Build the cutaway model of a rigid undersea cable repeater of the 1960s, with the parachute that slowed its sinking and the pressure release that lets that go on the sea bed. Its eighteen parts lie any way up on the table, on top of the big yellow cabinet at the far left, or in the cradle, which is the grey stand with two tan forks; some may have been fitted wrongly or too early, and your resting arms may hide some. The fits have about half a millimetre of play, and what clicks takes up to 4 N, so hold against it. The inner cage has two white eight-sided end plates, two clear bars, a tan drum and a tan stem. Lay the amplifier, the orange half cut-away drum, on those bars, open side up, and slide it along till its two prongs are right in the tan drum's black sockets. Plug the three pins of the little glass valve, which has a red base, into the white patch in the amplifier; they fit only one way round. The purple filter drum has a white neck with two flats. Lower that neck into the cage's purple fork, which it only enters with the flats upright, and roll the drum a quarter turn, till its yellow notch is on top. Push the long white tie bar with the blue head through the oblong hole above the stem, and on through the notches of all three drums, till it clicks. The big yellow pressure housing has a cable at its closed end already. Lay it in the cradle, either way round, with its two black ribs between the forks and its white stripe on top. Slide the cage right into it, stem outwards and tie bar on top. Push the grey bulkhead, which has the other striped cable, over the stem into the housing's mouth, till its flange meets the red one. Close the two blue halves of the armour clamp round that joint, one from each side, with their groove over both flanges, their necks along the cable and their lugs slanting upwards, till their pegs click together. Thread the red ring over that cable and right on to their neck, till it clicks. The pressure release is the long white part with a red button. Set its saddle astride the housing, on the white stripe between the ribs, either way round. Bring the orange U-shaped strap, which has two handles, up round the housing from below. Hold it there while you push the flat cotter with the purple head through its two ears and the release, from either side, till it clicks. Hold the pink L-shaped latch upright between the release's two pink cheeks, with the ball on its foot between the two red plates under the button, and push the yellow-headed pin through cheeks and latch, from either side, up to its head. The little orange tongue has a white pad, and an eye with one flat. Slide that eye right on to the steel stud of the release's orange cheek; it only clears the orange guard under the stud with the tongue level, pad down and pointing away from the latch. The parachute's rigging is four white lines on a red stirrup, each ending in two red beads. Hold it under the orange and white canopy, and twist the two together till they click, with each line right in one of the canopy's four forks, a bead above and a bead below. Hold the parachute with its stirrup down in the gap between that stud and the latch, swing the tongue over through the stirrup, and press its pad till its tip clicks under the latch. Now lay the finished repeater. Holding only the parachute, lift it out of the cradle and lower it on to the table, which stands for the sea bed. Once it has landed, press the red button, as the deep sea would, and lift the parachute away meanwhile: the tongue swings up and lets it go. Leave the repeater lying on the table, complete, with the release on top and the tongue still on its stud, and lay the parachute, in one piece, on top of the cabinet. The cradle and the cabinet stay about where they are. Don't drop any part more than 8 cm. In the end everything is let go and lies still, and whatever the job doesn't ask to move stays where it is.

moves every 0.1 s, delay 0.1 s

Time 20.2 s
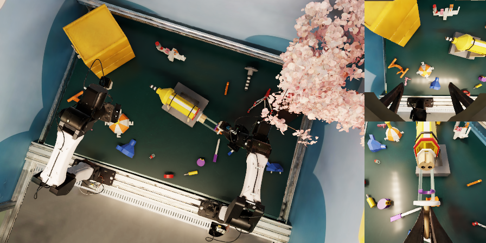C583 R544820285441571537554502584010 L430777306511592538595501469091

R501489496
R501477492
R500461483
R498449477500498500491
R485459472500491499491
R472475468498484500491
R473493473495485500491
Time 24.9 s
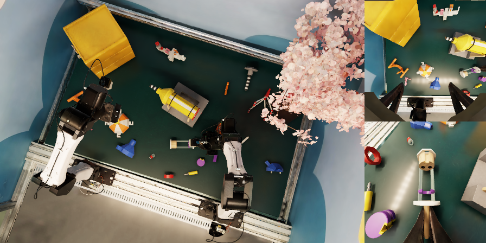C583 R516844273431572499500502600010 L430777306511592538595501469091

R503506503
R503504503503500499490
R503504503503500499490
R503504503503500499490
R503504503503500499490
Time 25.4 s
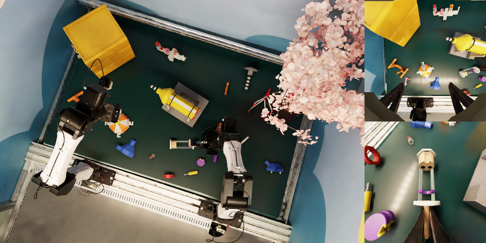C583 R515845272430572498500502600010 L430777306511592538595501469091

R503504503
R503504502
R503504502
R503504501
R502502501501500499490
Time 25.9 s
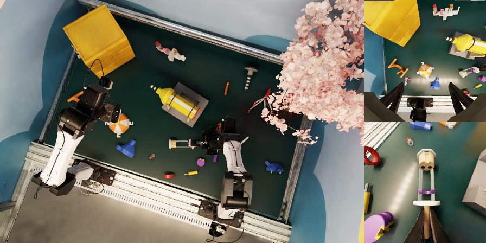C583 R515845273429570499500501600010 L430777306511592538595501469091

R501499500500500500490
R501499500500500499522
R501500500500500499522
R501500500500500499518
hold
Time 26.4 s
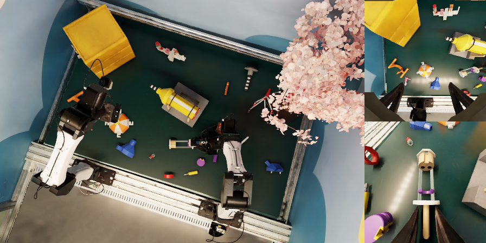C583 R515845273429570500500500600030 L430777306511592538595501469091

hold
hold
hold
hold
hold
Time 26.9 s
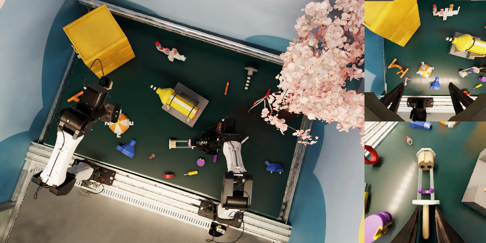C583 R515846273429571500500500600031 L430777306511592538595501469091

hold
hold
hold
hold
R500498501
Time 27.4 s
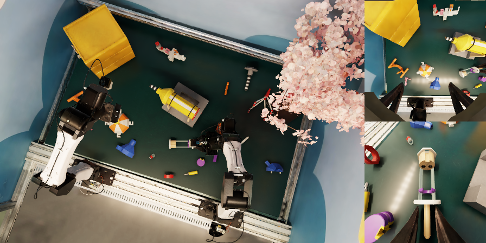C583 R515846273430571499500501600031 L430777306511592538595501469091

R500498502
R500498502
R500498502
R500498502
R500498502
R500498502
R500498502
R500499502
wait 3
R509491501
R518482500
R521466492500501499505
R520455481498501499505
R511463476493504494505
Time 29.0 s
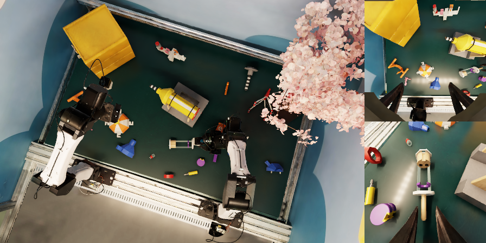C583 R520840274430571501502500600034 L430777306511592538595501469091

R506478477488508491500
R505498482484513488500
R506509486482517487500
R506513490483519486500
R507513491484521485500
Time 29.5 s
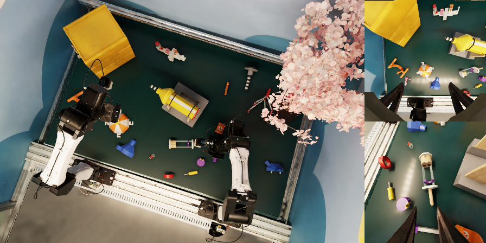C583 R523832269439579501514509599037 L430777306511592538595501469091

R508512495487522485506
R508511498489523485506
R509511500491524486505
R510510501492525486500
R510509502493526487500
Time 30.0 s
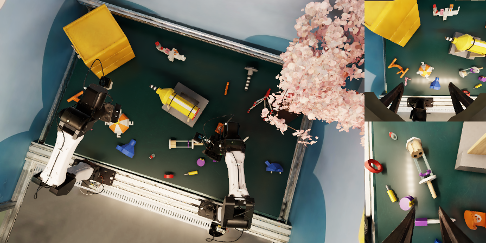C583 R526835268454589503540518590044 L430777306511592538595501469091

R511508503495526487500
R511507504496527488500
R511506505498527488500
R511504506499528489505
R511504507500528489505
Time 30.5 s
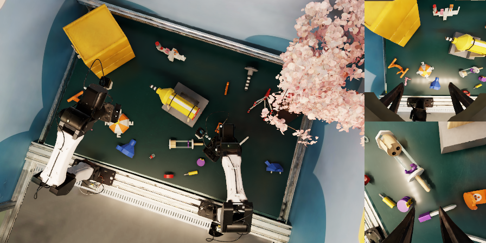C583 R530836268469595508567516572045 L430777306511592538595501469091

R511502508502528490500
R511502508503528490500
R511500508505529491500
R511499510506529492500
R511498511507529493505
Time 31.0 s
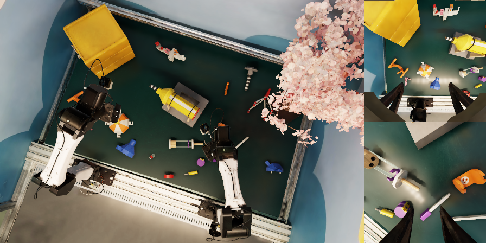C583 R533836270484598515588507547049 L430777306511592538595501469091

R511497511508529493505
R511497511509529494505
R511495511510529495500
R511494512512529496500
R511493512513529496500
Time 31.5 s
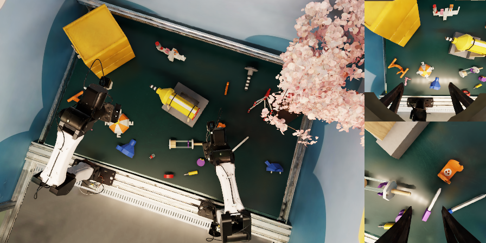C583 R536834272497597524598498517055 L430777306511592538595501469091

R511492512513528497500
R511491513514528497500
R511490513515528498500
R510489513516528499500
R510490514517528499500
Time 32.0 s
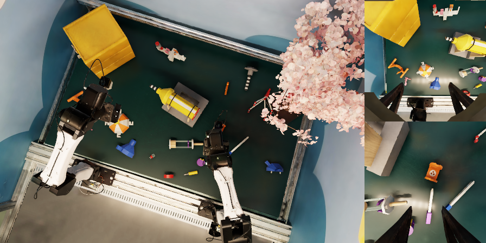C583 R538831274509594534599495486055 L430777306511592538595501469091

R510491515518528500500
R509501517515522500500
R508507517512516499500
R506510518510511499500
R505513517508508498500
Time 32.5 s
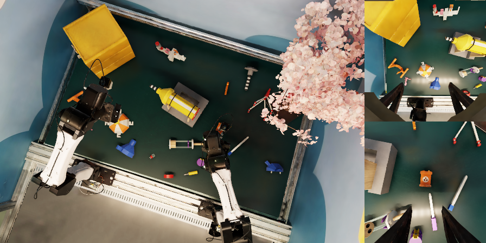C583 R540830277518589542592499462055 L430777306511592538595501469091

R504514515506506498500
R504512513505505498500
R504511513505504498500
R504511512505504498500
R504512511505504498500
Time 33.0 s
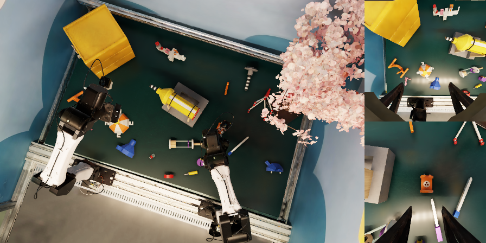C583 R540834280519588544591501458055 L430777306511592538595501469091

R505510509504504498500
R505507508504503498500
R505505507504503497500
R505505506504503497500
R505505504503503497500
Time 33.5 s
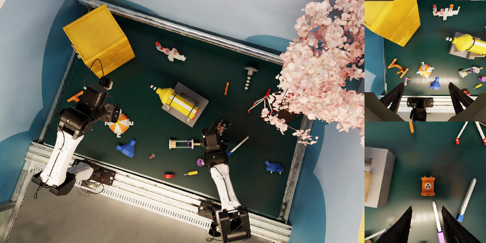C583 R540835281519587545590502457055 L430777306511592538595501469091

R505506504503503497500
R504504503502502498500
R502502503
R501499503
hold
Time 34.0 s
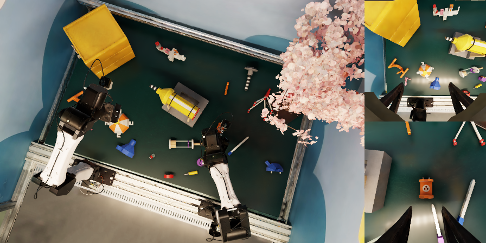C583 R542837282522586546589501455055 L430777306511592538595501469091

hold
hold
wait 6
R501507502498499500500
R503513504497499501500
R503515506497498501500
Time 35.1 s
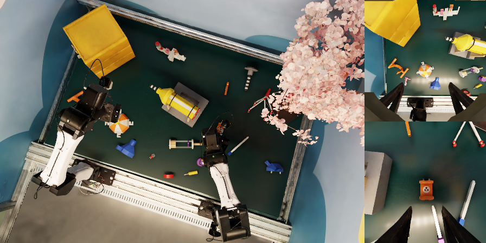C583 R542837282523585547589501455056 L430777306511592538595501469091

R501508507
R500504509
R499503509
R501505509
R501503507
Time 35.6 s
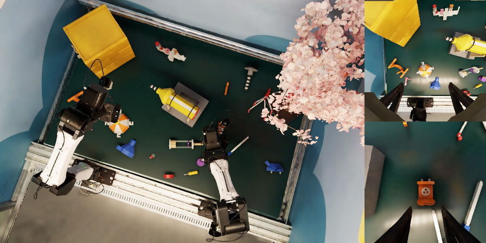C583 R543842283523587544589499455056 L430777306511592538595501469091

R501504507
R500504507
R501506507
R501504506
R500501505
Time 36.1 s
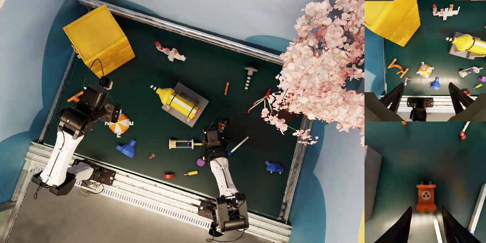C583 R543845285522587544589499455056 L430777306511592538595501469091

R499499504
R499499504
R499499503
R499499503
R499499502
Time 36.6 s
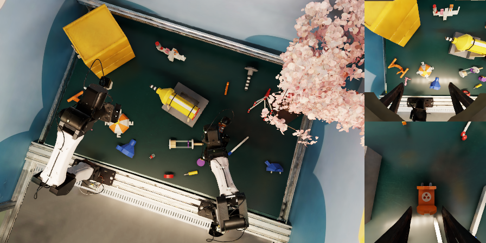C583 R543845285522587544590500456056 L430777306511592538595501469091

hold
hold
R500500501500500500460
R500500501500500500460
R501500500500501500463
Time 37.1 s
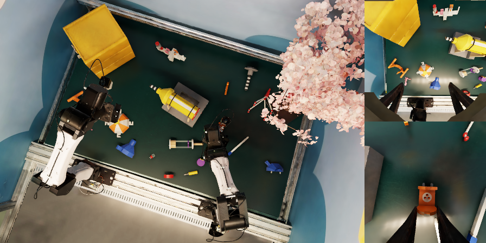C583 R543845286521587545590501457036 L430777306511592538595501469091

R501500500500501500465
R500500500500501500465
R501500500500501500465
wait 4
R499488500500500500490 L511504507502500495500
R497477500 L521507514503500491500
R495463503501498500490 L533511521505501486492
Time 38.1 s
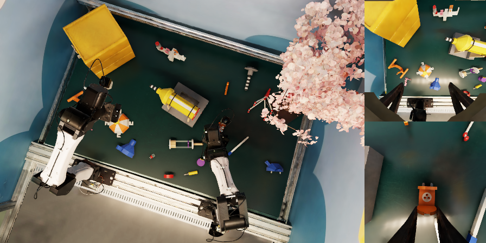C583 R543845286521587544590500457035 L431778307512592538595501469091

R492450508504497501490 L540512524506501482492
R491449508505496502490 L538509523506500483500
R489448507505495502490 L538505522507501482493
R487450503504494502490 L539502522508501481493
R486450502503493502490 L539504521507501481500
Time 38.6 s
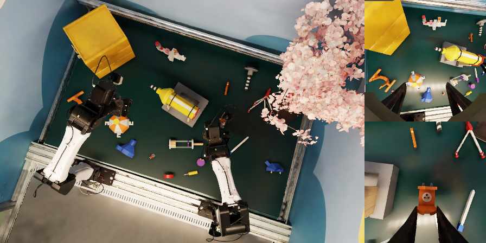C583 R542832289520586547590502457035 L441783313525587541594489467080

R482446500505491503490 L539502519507502480493
R480444499506489503490 L540500518507502479493
R479446497507488503490 L539499516507503479500
R475447497509486504490 L541498513507504478494
R471448497510484505490 L541497512508505477494
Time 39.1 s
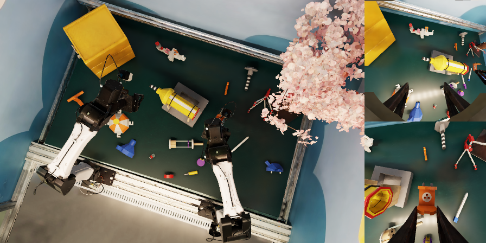C583 R538815291513584553593508464035 L455789319544578545589471464069

R471454497510484505490 L537495509508504479500
R467453498512482505490 L539492506508506477495
R464454499515480506490 L541489504509507474495
R460453499517478506490 L542489499509509472493
R458451501520477507490 L542488494509510471495
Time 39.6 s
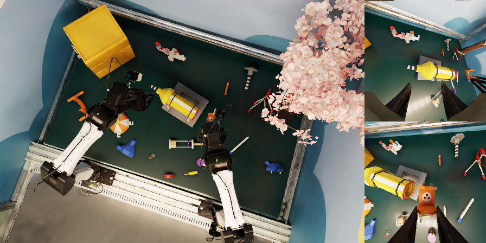C583 R529803291499579561597516482035 L467795321562565544578454458059

R458453501522477506490 L539483489509512470493
R458456500522477506490 L537478485510513470495
R459459497521477505490 L532476479510514470500
R459458495522477505490 L528474473510515471500
R459460494523477505490 L522474467510516471500
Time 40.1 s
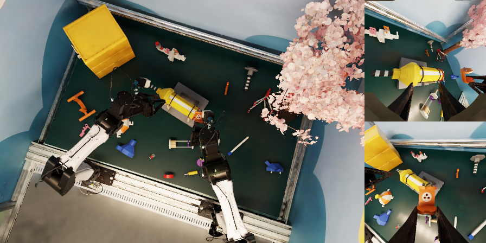C583 R516792291478566572597523508035 L479800315582544537557436449052

R459462492524477505490 L518473463510517472500
R460469492525477505490 L512473457510518472500
R460476492525477505490 L508472453511519473500
R469478493521482505490 L504471464510515479500
R472488493520484504490 L500471464510514481500
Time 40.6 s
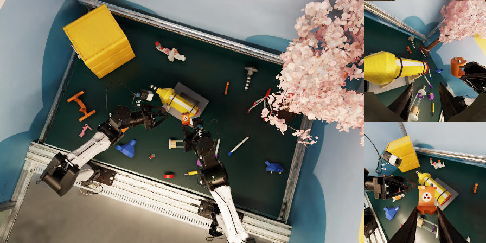C583 R506789289460552576592523532035 L484801302595522523532427440052

R474495493521486505490 L497472464510514482500
R475503491520486504490 L494480460509514483500
R478500490519488504490 L495483470507511487500
R482490492519490505490 L497482482506507490500
R484485493518491505490 L499483490505504493500
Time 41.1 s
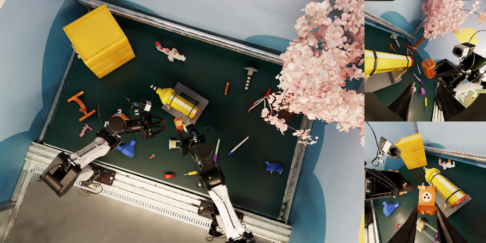C583 R499800286449543575586521547035 L484798290599504509509427433052

R486484493516492504490 L499488493504502495500
R487483493514493504490 L499492494503502496500
R488483493513493504490 L498493495503502497500
R489485493511493503490 L498495496502501498500
R489486493510494503490 L498497497
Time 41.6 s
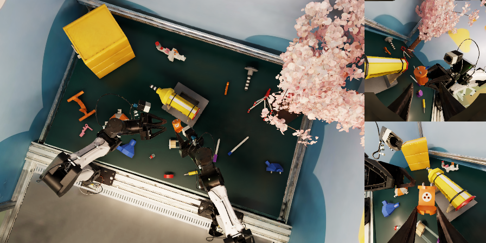C583 R497803285445536576584519552035 L484795289600499507504429430052

R490488493510494502490 L499498498
R490489493509494502490
R490488493509494502490
R490486495508495502490
R491485495508495502490
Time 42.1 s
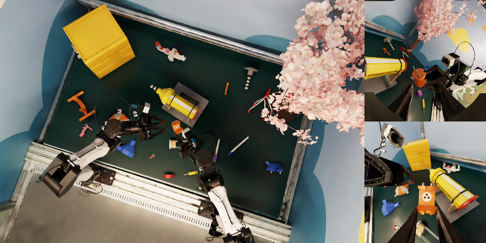C583 R497804284444533576583518554035 L484794288600498507503429429052

R491486495507496502490
R491487495506496502490
R491488495506496501490
R494488496505496501490
R496490497504497501490
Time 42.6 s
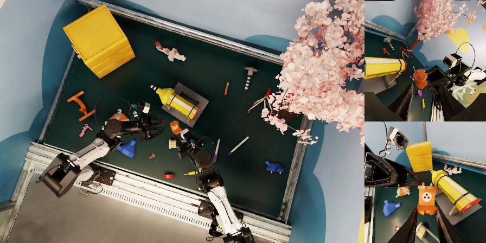C583 R495803283442531575581517556035 L484794288600498506503429429052

R498492498503499501490
R500495499
hold
hold
hold
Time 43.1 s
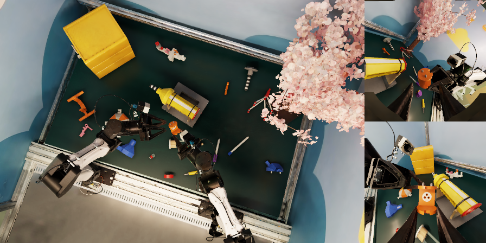C583 R494800283440527575580515558035 L484794288600498506503429429052

hold
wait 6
L507498502501501500508
L513496503502501500508
L516495504502501500505
L514495507
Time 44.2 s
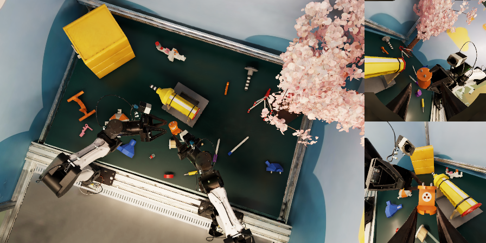C583 R494800283440527575580515558035 L485794287600499505502429429059

L512498508
L512499508
L513499507
L511498508
L510498508
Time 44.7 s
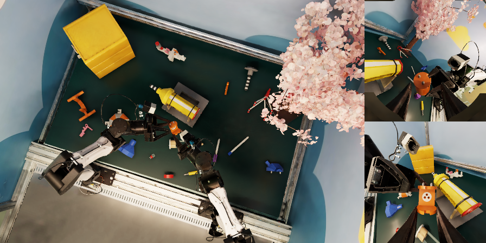C583 R494801283440527575580515558035 L489793287600499503502430429059

L511499508
L512499508
L510499508
L507498508
L505498507
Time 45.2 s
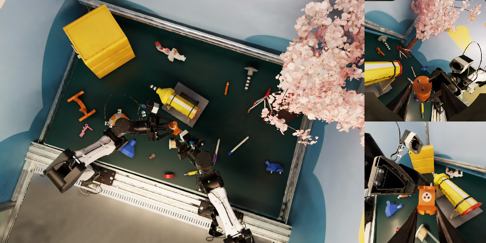C583 R494801283440528575580515558035 L491793287600499504502429429059

L505498507
L505498506
L504498506
L503499505
L502500503
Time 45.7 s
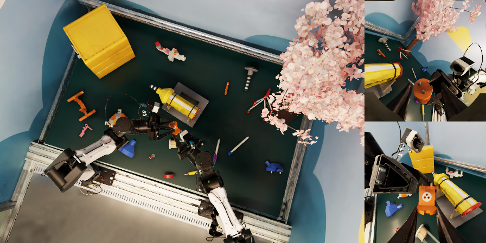C583 R494801283440528575580515558035 L492793288600499505502430429059

L501500502
hold
hold
hold
L500500500500500500460
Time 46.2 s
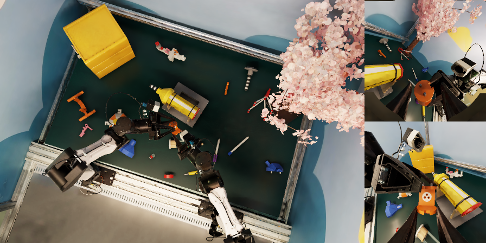C583 R494801283440528575580515558035 L493793289600499505503430428059

L500500500500500500460
L500500500500500500460
L500499498500501499465
L500499498500501499465
L500499499500501499465
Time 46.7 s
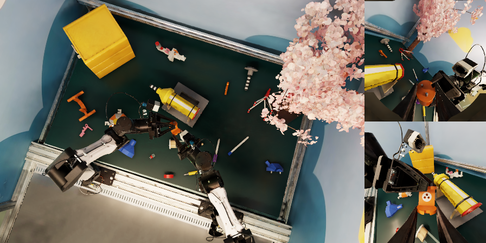C583 R494800283440527575580515558035 L493793289600499506504430429035

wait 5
L499499499
hold
L499498499
L499499498
L500499498
L500499498
hold
hold
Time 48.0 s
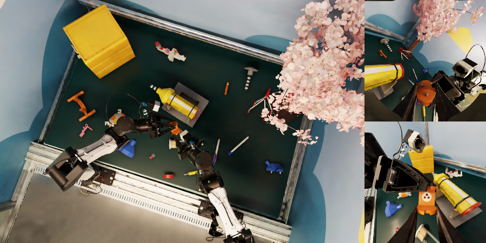C583 R495801283440528575580515558035 L493793290600499506503430429035

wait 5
R500500500500500500516
R500500500500500500516
R500501500500500500515
L499504502
L500507503498498503490
L500507503498498503490
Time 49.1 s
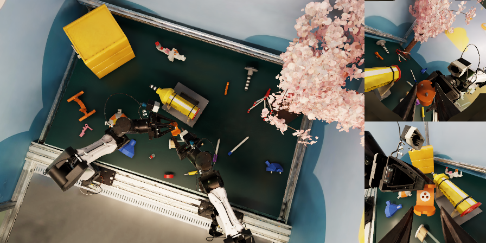C583 R495801283440527575580515558050 L493791288600496504500431427035

L500507503498498503490
L500506503498498503490
L499504502
L499502502
hold
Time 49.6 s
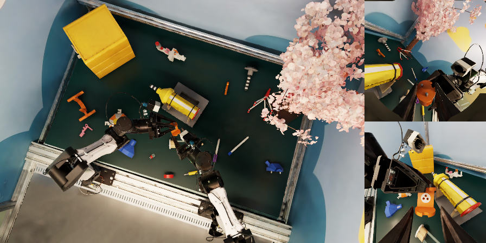C583 R495801283440527575580515558050 L493793289600499504502429429035

L499498501
L499497500
L500498500
hold
hold
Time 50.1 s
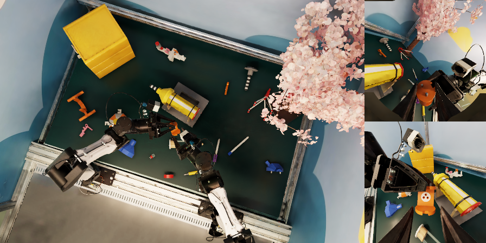C583 R495801283440528575580515558050 L493793289600499505503430429035

hold
R505498496
R509498492
R511496489500501500500
R511493488
R508495489
R508499490
R507502490497499499500
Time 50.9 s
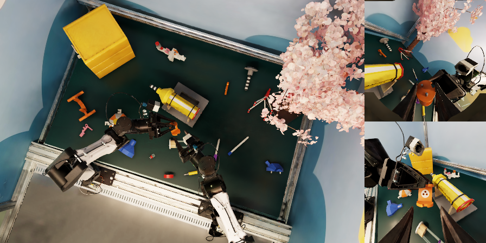C583 R498799280441525577581515557050 L493793289600499505503430429035

R507501489497499499500
R507500489
R505501491
R503503494
R501504496
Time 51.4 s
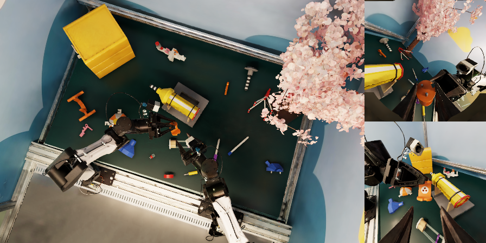C583 R500798277441526577581515557050 L493793289600499505503430429035

R501503496
R501502497
R501502497
R501501497
R501499498
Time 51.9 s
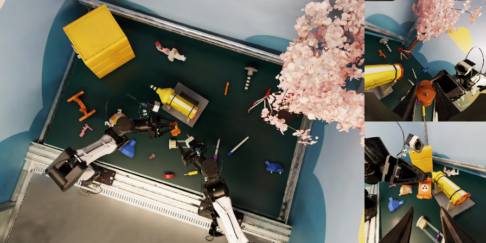C583 R500799277441528576581516557050 L493793289600499505503430428035

hold
hold
hold
hold
hold
